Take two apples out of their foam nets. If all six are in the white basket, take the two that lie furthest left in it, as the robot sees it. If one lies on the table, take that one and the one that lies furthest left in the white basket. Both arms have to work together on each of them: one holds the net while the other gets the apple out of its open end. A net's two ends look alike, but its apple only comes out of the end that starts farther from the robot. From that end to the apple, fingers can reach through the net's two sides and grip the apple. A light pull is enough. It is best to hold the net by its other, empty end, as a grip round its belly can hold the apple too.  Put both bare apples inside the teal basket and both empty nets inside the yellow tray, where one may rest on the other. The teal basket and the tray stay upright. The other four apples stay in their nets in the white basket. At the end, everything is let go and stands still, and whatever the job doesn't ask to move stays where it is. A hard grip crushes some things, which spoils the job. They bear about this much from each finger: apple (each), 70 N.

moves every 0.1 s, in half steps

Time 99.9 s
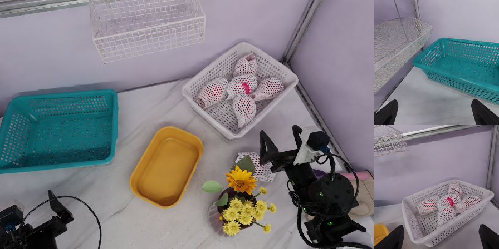C562 R555639315475501597596516524096 L402650272445519581583508555096

R484526488488480489495
R469552476478462480495
R474570455469442468493
R485580437462428460500
R505576429463426458494
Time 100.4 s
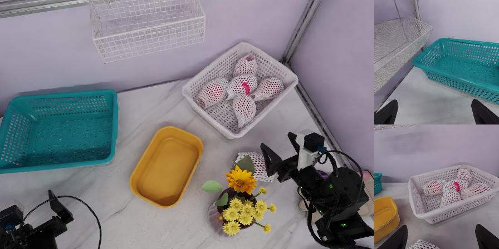C562 R556648310457520588590507542086 L402650272445519581583508555096

R510566424463424456500
R516556426465426457500
R520552425466428455500
R518558424462430454500
R519564422460432451500
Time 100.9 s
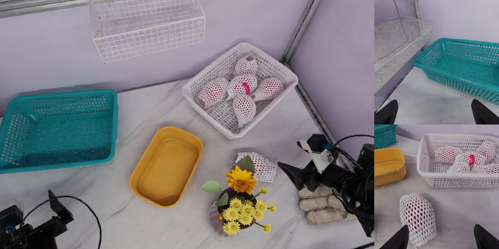C562 R566657304443552563571493570084 L402650272445519581583508555096

R519560422458434451500
R522554425460436453500
R521550449465446457500
R518552467470456462500
R497556489479470474500
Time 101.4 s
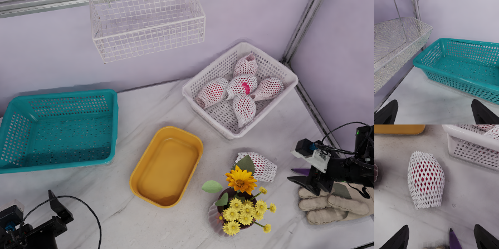C562 R572665299446576535546492588084 L402650272445519581583508555096

R477560503487480485500
R466550496489486495500
R467544490489492502500
R481528487489498503500
R487518487491500502500
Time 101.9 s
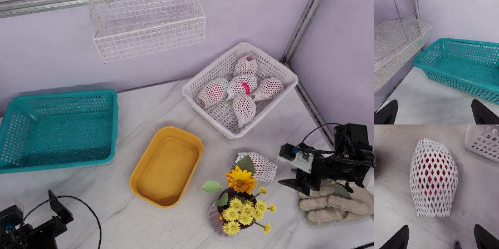C562 R567674300447581526536494593084 L402650272445519581583508555096

R493508488491502502500
R493508486491502502500
R494508484491502504500
R494508484491500504500
R493506486491500502500
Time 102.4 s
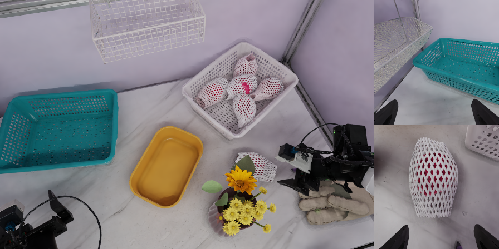C562 R567675299447581526537494593084 L402650272445519581583508555096

R494502490493500502500
R496502493
R498502493
R499502496
hold
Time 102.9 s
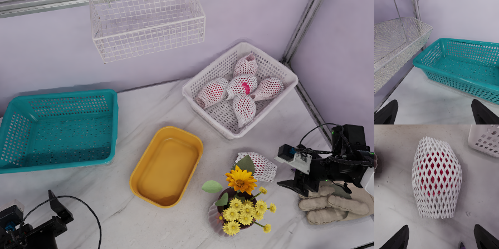C562 R566675298447582524537497593084 L402650272445519581583508555096

hold
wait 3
R495504511503500503500
R489512518505502503500
R477528525503502505500
R464542530
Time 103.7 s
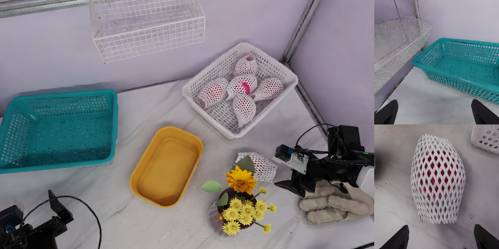C562 R564679299446581522537500593084 L402650272445519581583508555096

R460548527503500505500
R463546524503500503500
R473532518504500501500
R479524509504498501500
R489512510
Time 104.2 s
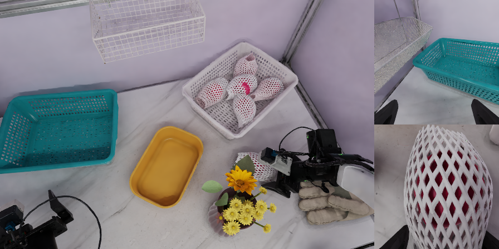C562 R558687299444581518535503594084 L402650272445519581583508555096

R496504507
R498500510
R498498508
R498498508504500499492
R498500508504500499492
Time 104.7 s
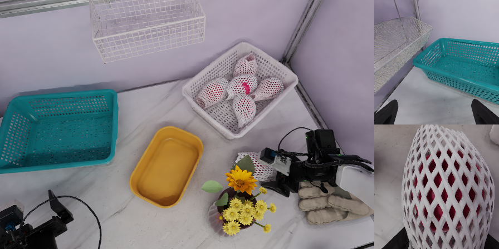C562 R558688300444581519535503594078 L402650272445519581583508555096

R499500506502500499485
R499500504502500500485
R500500502500500500485
R502500500500500500485
R500500498500500500485
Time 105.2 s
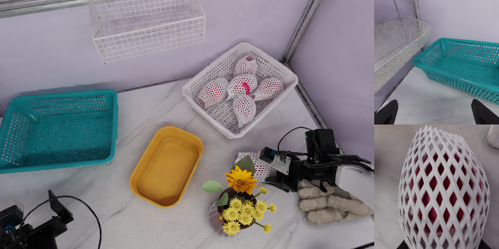C562 R557687301444581520535501594055 L402650272445519581583508555096

R500502498498500500485
R500502498500500500485
R500500498500500500492
R500502498498500500492
R501494488494500499492
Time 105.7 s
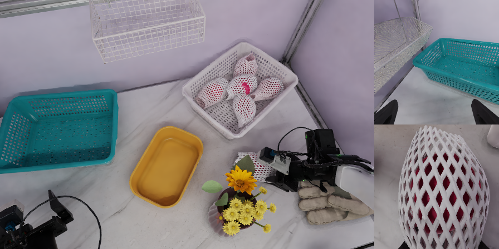C562 R557687301444581520535501594054 L402650272445519581583508555096

R499486477490500500490
R500454475489496502490 L520506509494516501500
R501426471489494503490 L539510516489530502500
R513386491500490508490 L570504525485554503500
R520358517516488512490 L593492531484570506500
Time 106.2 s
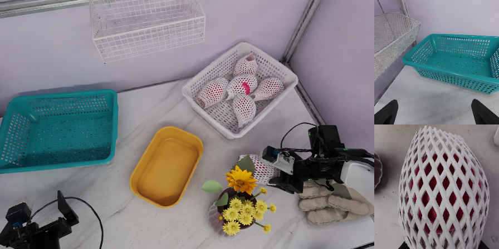C562 R559680298444582513534508594053 L407653273457525587590510542096

R513348548526486519490 L606476536486582509500
R495352563530482522490 L614462538487588509500
R448376572527472525490 L613456534489590510500
R411402579520466528490 L611456527489588510500
R376424577516460529490 L610460523487588509500
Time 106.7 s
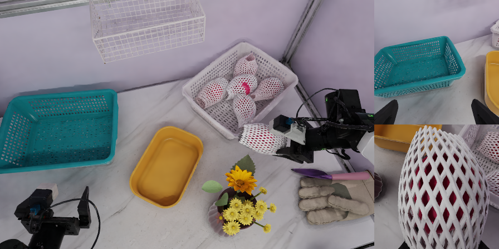C562 R557659312437575520525495597053 L423646280497530595599515498096

R361428573514458528490 L610468523486588509500
R359426564516458527490 L606474520484588508500
R359424556518458529490 L603474515484588508500
R353440520516456529490 L603474509484588506500
R350454490512454528490 L602474504484586506500
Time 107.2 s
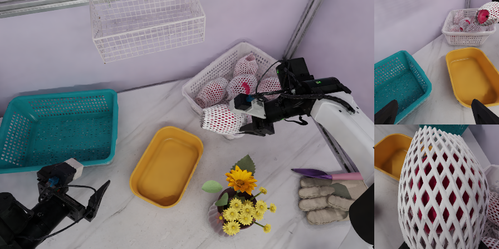C562 R530652326426567506498490599053 L440639288541539582585516450096

R347466459508454527490 L603476500485586504500
R348470449506454526490 L605474499483586504500
R357470447506456524490 L594472502485578503500
R364470450506458524490 L583470506487570503500
R395470466507468522490 L559474510493550502500
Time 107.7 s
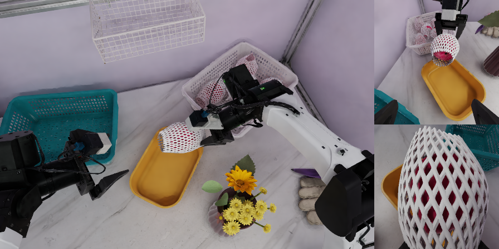C562 R500654316423562483470489595053 L456632296571547553552515416096

R426470476506478518490 L542476514500534502500
R461466491504488515490 L527488500499520498500
R481464502504492515490 L518492492499514498500
R490462506504496515490 L515496489497510495500
R491466504503496515490 L514494491499508496500
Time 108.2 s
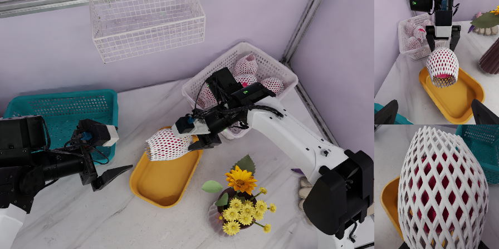C562 R491654312424560477462488592053 L460629299575549544542516411096

R491466502503496513490 L514494493499508496500
R493466502503496513490 L514494493499508496500
R493470502503496511490 L511494497499508496500
R495480503502498509490 L507496498499504496500
R500490500 L503498497
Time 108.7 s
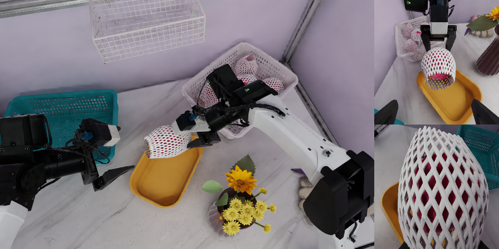C562 R490651312421556476462485591053 L461629298577548542539515409096

hold
hold
hold
hold
L510504517504496501500
L523508534506492499500
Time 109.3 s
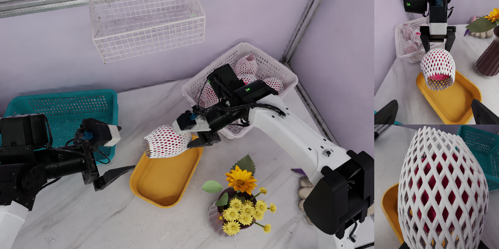C562 R490650312421556476462485591053 L462628298578547541539515409096

L551526552506492499500
L571544565504492499500
L577558566502492500500
L571562563500492500500
L557552555500490502500
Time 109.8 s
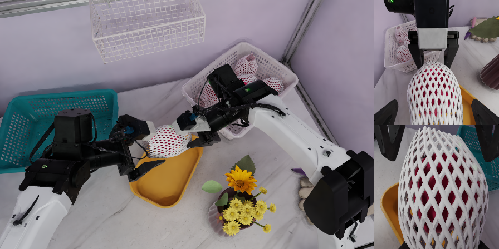C562 R490651312420556476462485591053 L479637305580546539536514408096

L548542549501490502500
L532532537501492502500
L522526528501494502500
L507516522501494502500
L499510520503494503500
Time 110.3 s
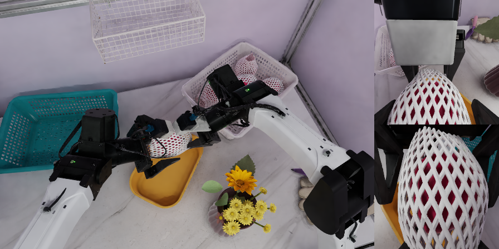C562 R490651312421556476462485591053 L486643308580547537536512407096

L495504519503492503492
L495504519503492503492
L495504519503492503485
L494504517503494503485
L497504514503494503485
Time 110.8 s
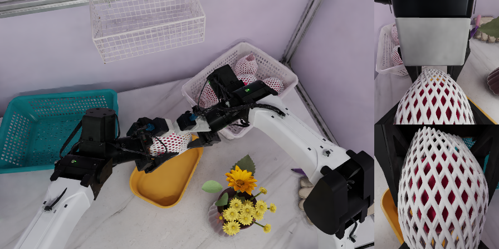C562 R490651312421556476462485591053 L486643310579547539538514408074

L498504510502496500485
L499502504500498500485
L497502503500498500492
L497502503500498500492
L492500492498500501492
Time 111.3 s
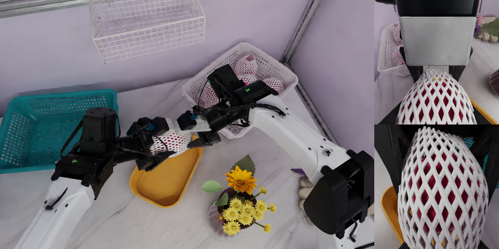C562 R491651312421556476462485591053 L486643310579547540538514409072

L485498484494504501490
L466484469494504501490
L452470451492506500490
L432452440492506500490
R505496505 L416434432492504500490
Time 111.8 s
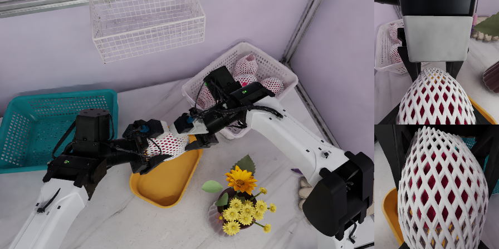C562 R488650310421555474459484590053 L483642307580547536535511407072

R511500513 L401420443496496501490
R518506521500506498490 L390414453500490502490
R521516524499508494490 L372426483503472505490
R520522519496506491490 L359438513506456508490
R513522507496504491490 L345460547509438513490
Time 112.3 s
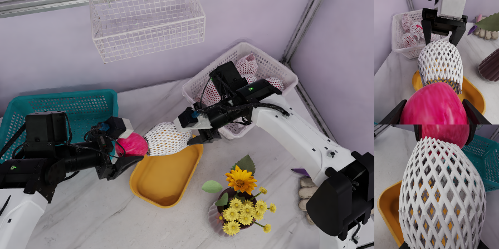C562 R490648313419554478463481591053 L465636303576550541544506411072

R498518491495498495490 L340482564507426512490
R495526495494508482490 L357504564502426509490
R498534500493518471490 L364514560499426506490
R502538499487534454490 L362514561501426506490
R509536496486548441490 L354522565499422506490
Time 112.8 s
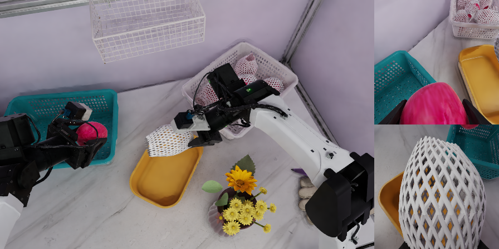C562 R492653313427566483469491595053 L434642316541559569583507445072

R510524492486556433490 L351538564494422507490
R509508490490562432490 L349546562492420506490
R506500483498566434490 L349540562492420506490
R506512475499570436490 L346522565498420510490
R506528452499570436490 L351508564499424512490
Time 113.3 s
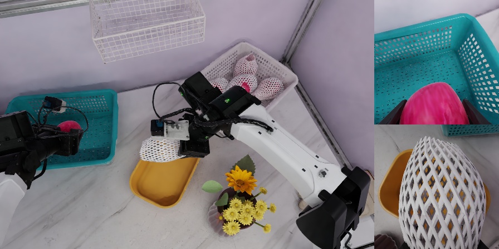C562 R491656307456590498499502600053 L407660326503571570599507489072

R503528439503570439490 L354508559499426512490
R498528434505560446490 L367508556498432510490
R492528432506552452490 L377514548496438507490
R485530451502536467490 L410502540501458506490
R479536468499522479490 L438488534503476505490
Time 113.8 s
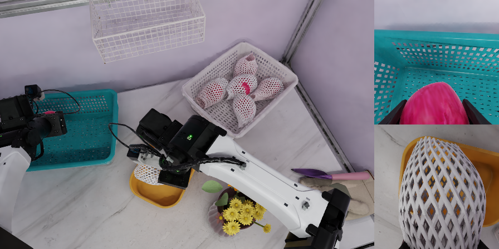C562 R486657291483598507523497597053 L387668338475573563596511524072

R486538488497514487490 L465474516505488503490
R493530502498510491490 L479464511507494504490
R496524507499508494490 L485464503507496504490
R496522509501506496490 L485464503507498504490
R494524509501506496490 L487464503507498504490
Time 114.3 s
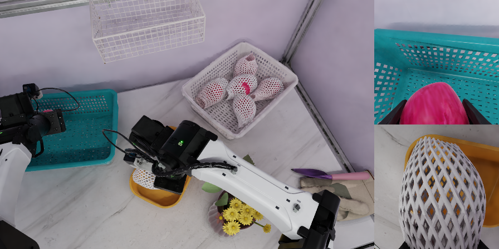C562 R485658289486599507526497597053 L385669340473574562596511527072

R494524509501504496490 L487464503507498504490
R494522507 L487464503507498504490
R497516505 L489466503505500503490
R497504503 L492472500
R497498503 L498480500
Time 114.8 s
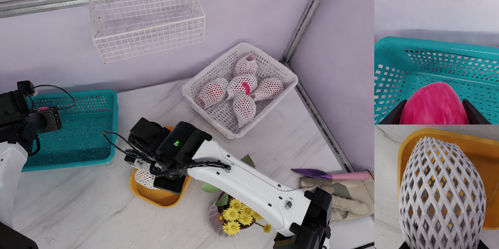C562 R485661290489599506527497596053 L383666340472572564595511529072

L502490499
L504490499
L504492499
L502490499
L502490500
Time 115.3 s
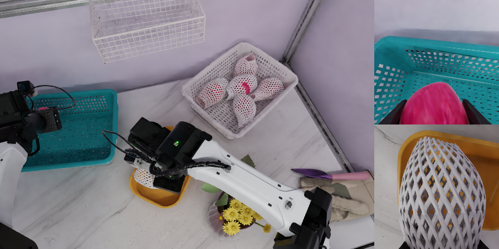C562 R485661290488599507528497596053 L383666340472572563595512529072

L502490500
L502490500
L502490500
L502492500
L502496500
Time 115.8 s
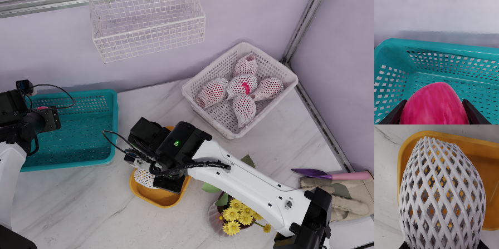C562 R485661290488599507528497596053 L383664340472571564595512528072

hold
L502506500
L502506500
L502506500
L500506500
L500506500
L500506500
L502504500
L500504500
R492508508507502504490 L498510508504498501490
R482518516513506505490 L496516516508498502490
R484544515513506505490 L496540517508500502490
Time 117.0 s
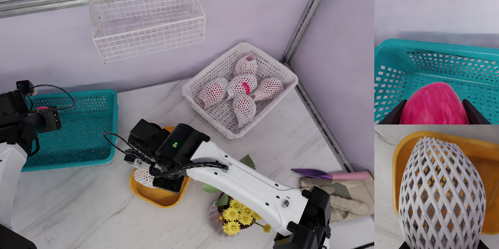C562 R484665291489599509528495596053 L383665341472571565595512529072

R487554511513506505490 L495560519508500502490
R492556500507504504490 L497578514
R492542498507502506490 L498588510500500500490
R495518497504502507490 L499582504496498499490
R501508494503502505490 L500574502494500499490
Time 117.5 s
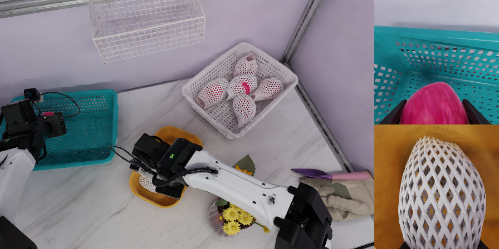C562 R485678291491599510529493595053 L383674341471569566595512529072

R501498494 L500566502494500499490
R501496494 L500562500492500498490
R503496495500502500518 L500556502492500498518
R504496493500502500518 L500556500492500498518
R504496493500502500512 L500556500492500498513
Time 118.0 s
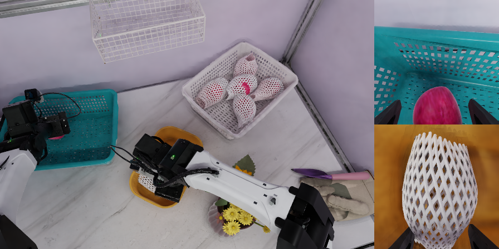C562 R485678291490599510529493595069 L383674341471568567595512529088

R504496493 L501560496490500498500
R501494494 L502560492488500497500
R499490496 L502550490488500497500
R508478492499500498500 L504522484488500497500
R520468486496500493500 L507500481489500495500
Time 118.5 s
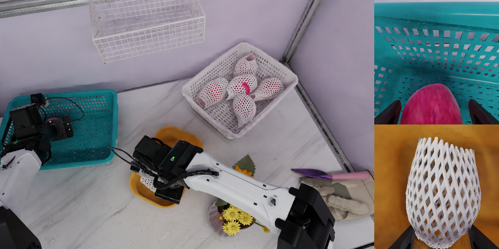C562 R486678290491599510530493595069 L383681341472571565595512528089

R521438491495504495500 L512462476491502496500
R515410496496506499500 L518428476495504497500
R510398527501522513500 L538380472503514495500
R514402553503536523500 L553332468514522495500
R533428584501554529500 L579306455520532493507
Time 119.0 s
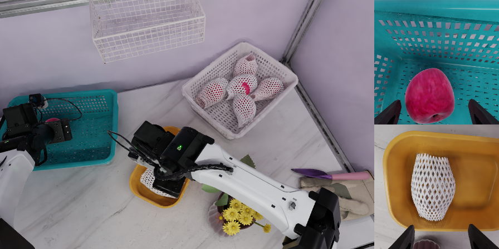C562 R486664292487598512536493593069 L386677336476576561596511524089

R547448612500568535500 L599318442519540490507
R556462625497576538500 L602352434513540491500
R556470627498578541500 L600384434509538490500
R555474622498578541500 L573416446506526493500
R552472624498578541500 L549432458505516497500
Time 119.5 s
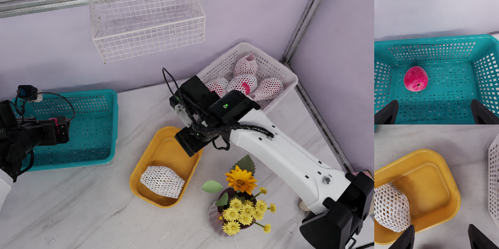C562 R500657316477595522576504564069 L400650326492569572600505506095

R548470623498580543500 L529450474504508499500
R544470624499582545500 L521464480502506499500
R530480614499582547500 L518472484502506499500
R522500604496582549500 L518470486502504499500
R513520590491580547500 L516470485
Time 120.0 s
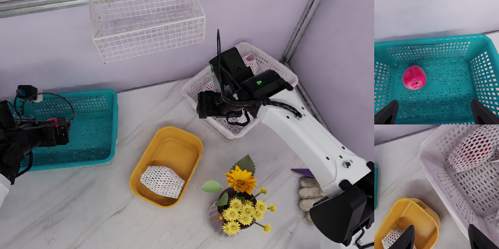C562 R512651338470587538595528512069 L402647325494570572600505504095

R511538581487578546500 L515468487
R511548573485576544500 L515468489504504499500
R515556572484576541500 L510476494
R515564574485570537500 L505490497
R513568575487564536500
